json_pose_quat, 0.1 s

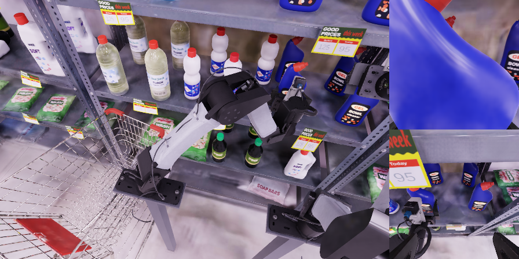R 274 -275 311, 84 -1 -54, -1 -100 0, 92. L 437 -151 101, 100 -6 -4, -6 -100 -4, 87. Camera -249 22 672, 60 16 -79, 26 -97 0
{"right": {"position": [0.274, -0.275, 0.311], "rotation": [0.004, 0.877, -0.005, 0.480], "gripper": 0.092}, "left": {"position": [0.437, -0.151, 0.101], "rotation": [0.009, 0.719, -0.037, 0.694], "gripper": 0.087}}

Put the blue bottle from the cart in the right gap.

{"right": {"rotation": [0.004, 0.878, -0.005, 0.479]}, "left": {"position": [0.443, -0.156, 0.098], "rotation": [0.017, 0.708, -0.023, 0.706], "gripper": 0.047}}
